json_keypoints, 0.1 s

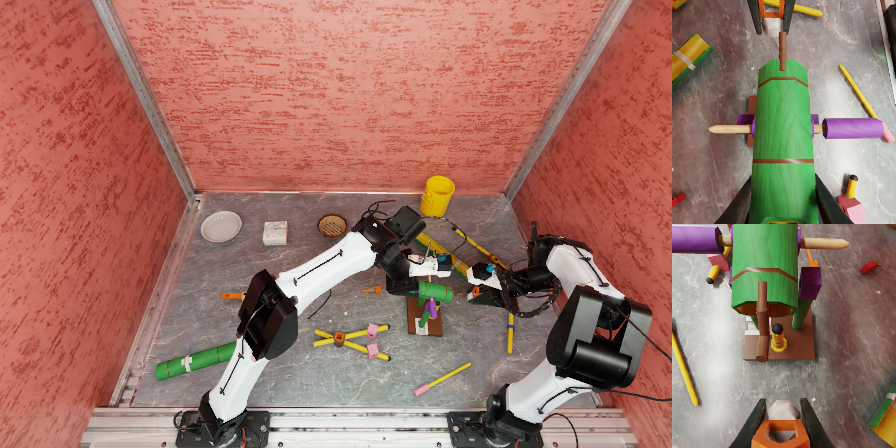R 270 -289 128, 8 68 -73, 100 -9 3, 21. L 273 -133 165, -6 -53 -85, -100 8 2, 38. Camera -116 61 883, 63 -1 -77, 0 -100 1
{"right": {"points": [260.5, -370.5, 215.9, 249.5, -287.4, 127.5, 290.6, -291.0, 128.6]}, "left": {"points": [281.2, -69.9, 267.0, 244.7, -131.0, 166.1, 302.3, -135.8, 164.8]}}

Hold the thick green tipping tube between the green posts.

{"right": {"points": [257.8, -367.0, 224.1, 254.4, -281.0, 139.8, 274.3, -282.6, 139.8]}, "left": {"points": [282.7, -72.4, 270.6, 267.4, -137.0, 170.1, 287.4, -138.6, 170.1]}}
